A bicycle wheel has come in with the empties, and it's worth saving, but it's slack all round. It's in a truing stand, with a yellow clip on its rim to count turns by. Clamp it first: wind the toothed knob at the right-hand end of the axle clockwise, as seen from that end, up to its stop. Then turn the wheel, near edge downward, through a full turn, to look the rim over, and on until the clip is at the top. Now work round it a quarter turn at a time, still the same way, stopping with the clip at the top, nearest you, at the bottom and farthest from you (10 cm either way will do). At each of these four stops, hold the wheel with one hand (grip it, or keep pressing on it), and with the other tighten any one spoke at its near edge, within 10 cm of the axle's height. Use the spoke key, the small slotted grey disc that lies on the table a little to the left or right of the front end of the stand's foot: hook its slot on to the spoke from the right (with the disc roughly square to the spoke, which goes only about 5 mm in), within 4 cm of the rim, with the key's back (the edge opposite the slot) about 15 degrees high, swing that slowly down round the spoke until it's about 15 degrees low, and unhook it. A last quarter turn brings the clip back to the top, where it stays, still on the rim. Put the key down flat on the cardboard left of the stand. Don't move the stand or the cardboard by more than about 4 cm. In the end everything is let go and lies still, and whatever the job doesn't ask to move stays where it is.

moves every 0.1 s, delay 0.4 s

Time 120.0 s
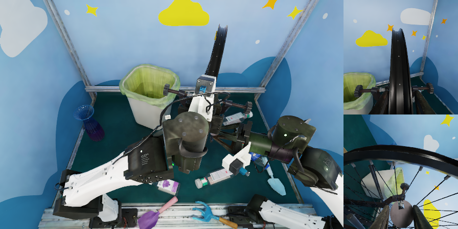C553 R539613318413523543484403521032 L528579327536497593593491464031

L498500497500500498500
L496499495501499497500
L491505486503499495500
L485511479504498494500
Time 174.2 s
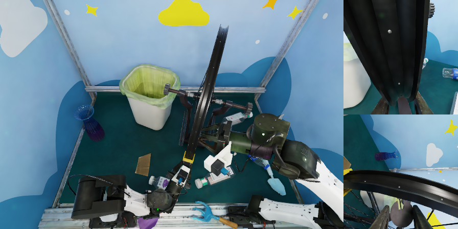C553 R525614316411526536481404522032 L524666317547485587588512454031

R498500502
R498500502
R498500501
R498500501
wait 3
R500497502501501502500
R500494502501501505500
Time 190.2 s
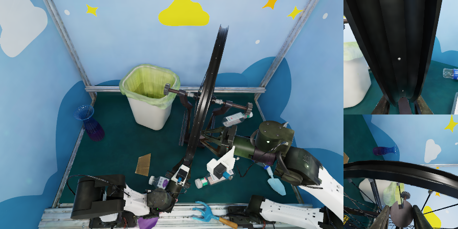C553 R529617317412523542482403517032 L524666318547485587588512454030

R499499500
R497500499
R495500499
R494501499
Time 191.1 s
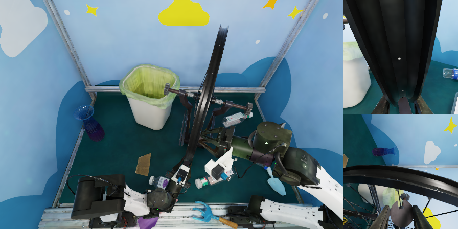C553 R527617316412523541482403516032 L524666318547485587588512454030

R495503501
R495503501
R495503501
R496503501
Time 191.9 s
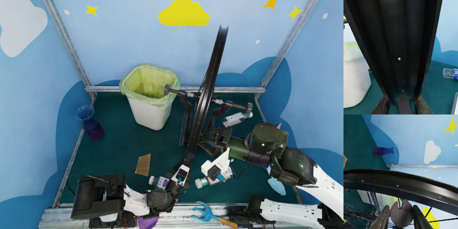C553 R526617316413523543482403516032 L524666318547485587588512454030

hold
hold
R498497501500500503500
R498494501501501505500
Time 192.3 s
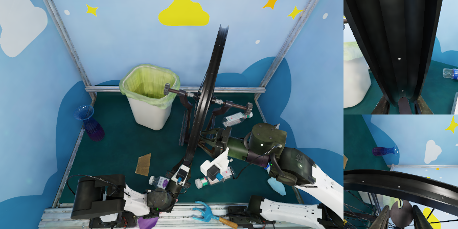C553 R525618316413523543482403517032 L524666318547485587588512454030

R499492501502502509500
R499489501503502513500
R500489501503502515500 L502499499
R501488500503502515500 L502499499
R501488500504502515500 L502499499
R501488499504502515500 L502499499
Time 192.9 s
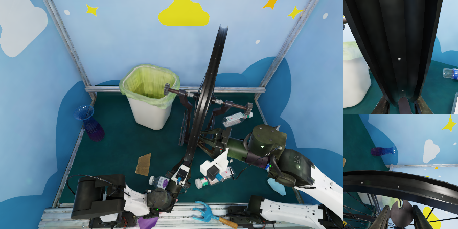C553 R525618316412520544486402517032 L524666318547486587588511454030

R501488499504502516500 L502499499
R502487499504502516500 L502499499
R502487500504502516500 L502499499
R503487499504501516500 L502499499
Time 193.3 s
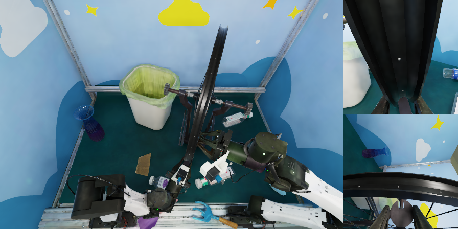C553 R525618316411508546498401515032 L524666318547486587588511454030

R503486498504501516500 L502499499
R504486498505501516500 L502499499
R504486498505501516500 L502499499
R504485498505501516500 L502499499
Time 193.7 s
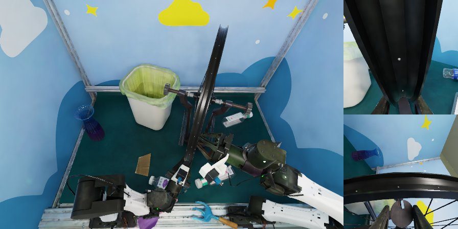C553 R525619316412496547511401512032 L524666318547486587588511454030

R504485497504501516500 L502499499
R505485497504501516500 L502499499
R505487497504501515500 L502499499
R504489497504500514500 L502499499
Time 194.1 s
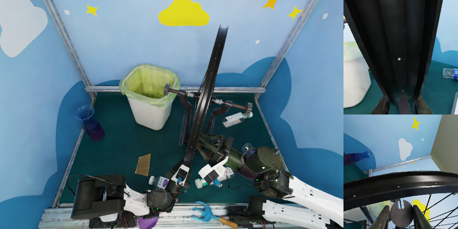C553 R525619316414483548524403509032 L524666318547486587588511454030

R502493497503500509500
R500497498502499505500
R500498498
R500498498
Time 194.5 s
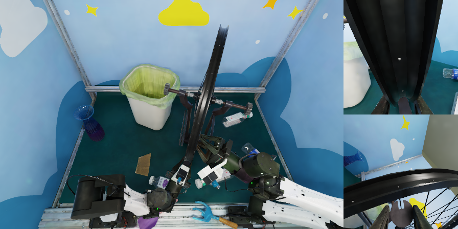C553 R525619316417472549536407507032 L524666318547485587588511454030

R500497498
R500498498
R499498498
R499498498
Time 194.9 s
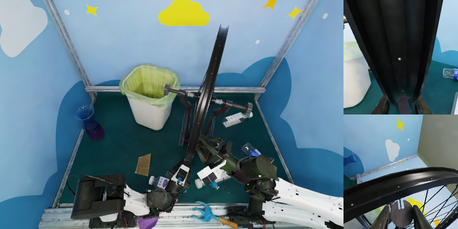C553 R525619316419467549541409505032 L524666318547485587588512454030

R499499499
R499498498
R503500498
R506501498
R514504499500499494500
R523507498499499490500
R529506499497499482500
R527507499495498474500
R516507499494497468500 L500500499501500501532
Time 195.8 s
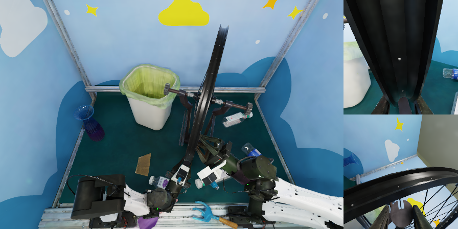C553 R526620315419466548541409505032 L524666318547485587588512454030

R508512496494497465500 L498500498501500501532
R503522495493497462500 L490497496500496499518
R501530497492498460500 L479492496498491497500
R504530499493499464500 L471481482497489496500
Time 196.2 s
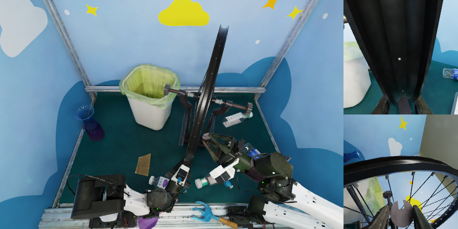C553 R535616316417474548532405504032 L525666318549486586587512453037

R508527498495500471500 L463471469496488495500
R511523496497500479500 L461456460495489495500
R511519496498500486500 L462449460494489496500
R512510495499500491500 L467439477492486497500
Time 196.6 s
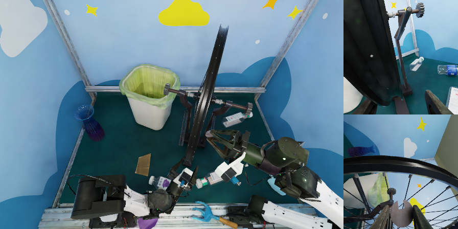C553 R535613316412499547505400507032 L527666314553486584584517449062

R511504496500501494500 L471433492490484498500
R511500496500501496500 L476431507488484499500
R510499497501501497500 L481434513487485501500
R509499497 L488442519487487504500
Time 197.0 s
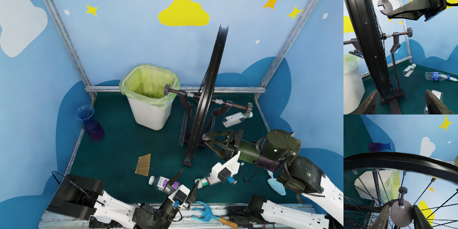C553 R534619316413517546487402511032 L524650295558481579581514444062

R507501498 L492449522487488506500
R503501499 L494459527487489507500
L494465531487488506500
L495465536487488505506
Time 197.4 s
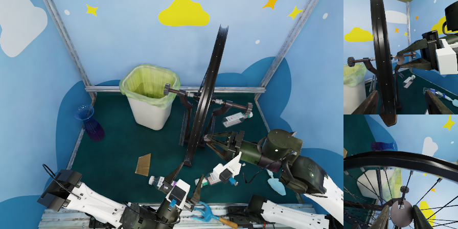C553 R535620316413519546484402511032 L522620292553479582584502446062

L498464538488489503506
L501462546488489502505
L502461552488489501500
L501474555489489500500
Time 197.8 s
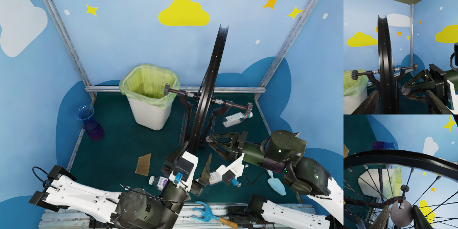C553 R537620315414520546483402511032 L523597298550485585586498449063

L501489553490490500500
L501506547492491502500
L501507542493491501500
L496505532495491499500
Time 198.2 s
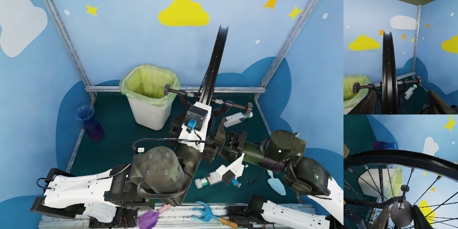C553 R537620315414520546483402511032 L526577312546491588588492453068

L490500524496490496500
L485497515497490494500
L484496512498490494500
L484496511499489494500
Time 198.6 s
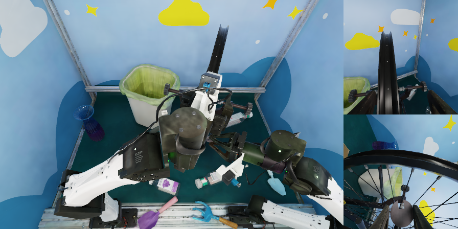C553 R537620315414520546483402511032 L532576325546499589589494454069

L484496511499489494500
L484496511499488494500
L484496511499488494500
L484496510499489494500
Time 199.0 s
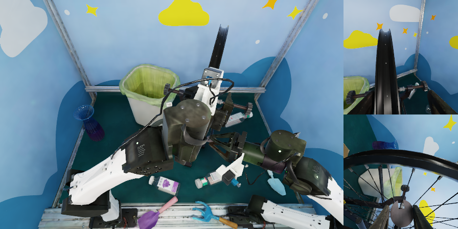C553 R537620315414520546483402511032 L533577328547501588588494453069

L483495509500489495500
L484494507500490496500
L487495506501492497500
L489497504501494498500
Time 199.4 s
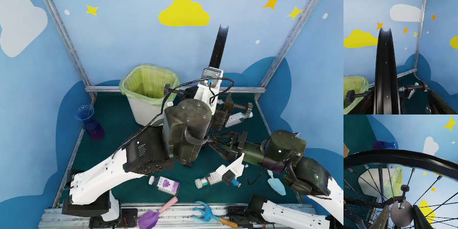C553 R537620315414520547483402511032 L533577328547502588588493454069

L492498502501496499500
L494498500
L493495499
L494495498
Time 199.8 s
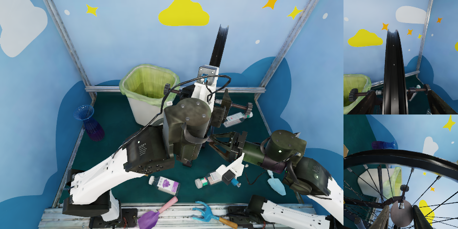C553 R537619315414520547483402510032 L530577330541500591591490459069

L495495498
L496496498
L499498499
hold
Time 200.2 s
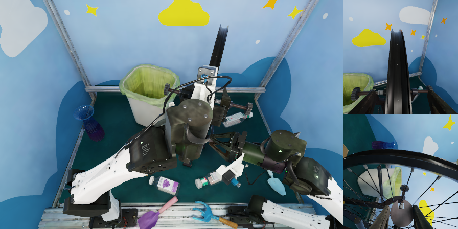C553 R537619315414520547483402510032 L530577331538500592592489462069

L502501499
L502501500
L502501500
L502501500
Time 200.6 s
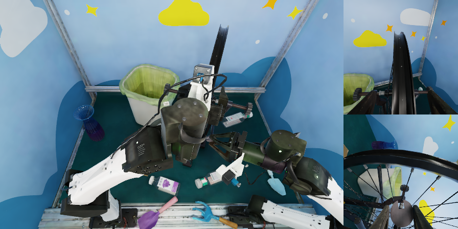C553 R537619315414520547483402511032 L528576330538499592592488462069

hold
L502501500
L502502500
L502502500
L502502500
L502502500
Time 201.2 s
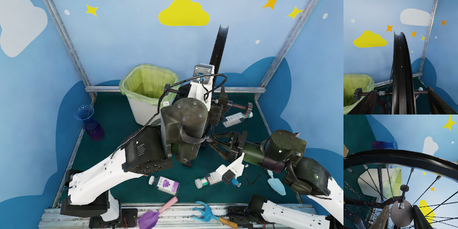C553 R537619315414520547483402511032 L528576330538499592592489462069

L503500503499500501469
L505498506498500501469
L505499506498500501472
L506505505498500502488
L506510503498500503494
L506510503498500503500
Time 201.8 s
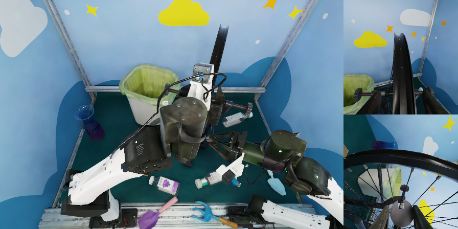C553 R537619315414520547483402511032 L528574331538498593592488462047

L506510503498500503500
L506510503
L504508501499499501500
L503506500501499500500
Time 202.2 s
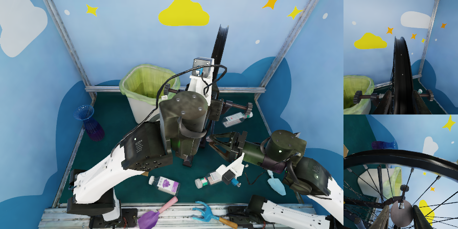C553 R537619315414520547483402511032 L528572331538498593592487462028

L499509493502498498500
L494512485504498497500
L489522476505498499500
L486529470506498500500
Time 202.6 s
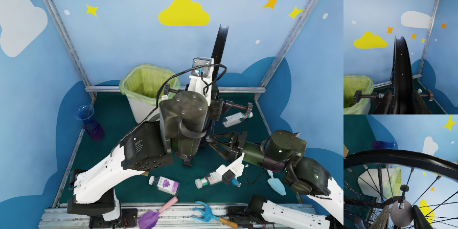C553 R537619315414520547483402511032 L528572331538498593592486462028

L485538468506498501500
L485544468506498501500
L486551470506498501500
L488555473506498501500
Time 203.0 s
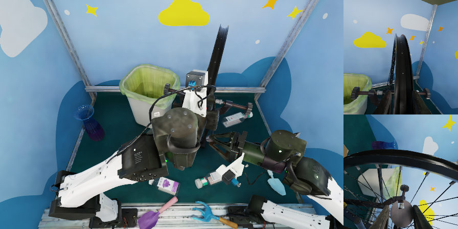C553 R537619315414520547483402511032 L526577326539493592590483461028

L491558478506498502500
L493561482506499503500
L496565487506499504500
L498569491505500505500
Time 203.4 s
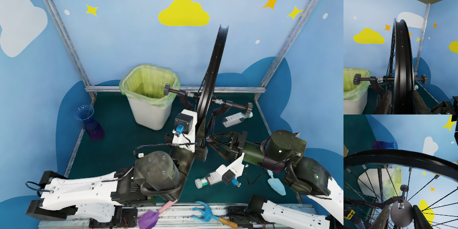C553 R537619315414520547483402511032 L522593314542488590589485457028

L501572497505499508500
L503575502506499510500
L505576509506498512500
L506578514506497513500
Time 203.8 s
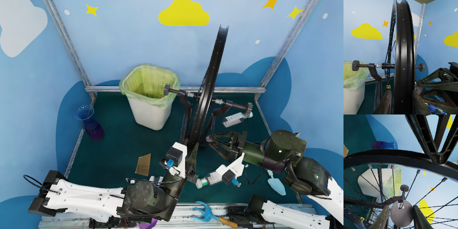C553 R537619315414520547483402511032 L520611306545483588587485453027

L505575523505496513500
L502569529505495510500
L498552532504495504500
L498535530503496498500
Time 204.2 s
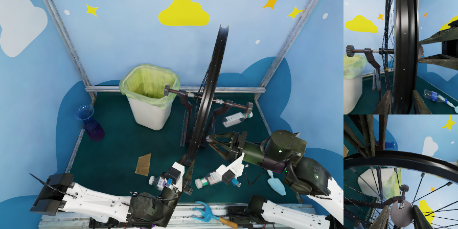C553 R537619315414520547483402511032 L522634304550482585585494448027

L497513520502498492500
L497499512502500489500
L496488504502501487500
L495484501501502487500
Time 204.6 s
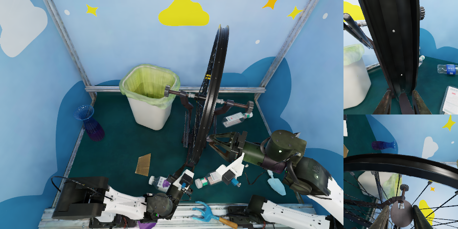C553 R537619315414520547483402511032 L526664313550491586586519452027

L495482500501501488500
L495482500501501489500
L495482500501501489500
L495482500501501489500
